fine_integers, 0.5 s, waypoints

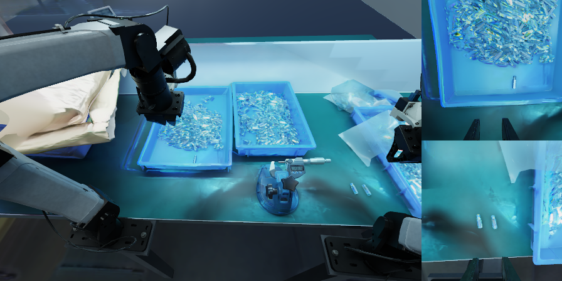R 185 -365 149, 20 0 -98, 0 -100 0, 23. L 251 188 172, 25 1 -97, 0 -100 -1, 24. Camera -121 28 542, 64 9 -76, 9 -99 -4
18507,-36474,14861,-31257,-19,-3100,2342,25068,18838,17177,-31093,23,-3939,2354

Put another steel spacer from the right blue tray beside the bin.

done
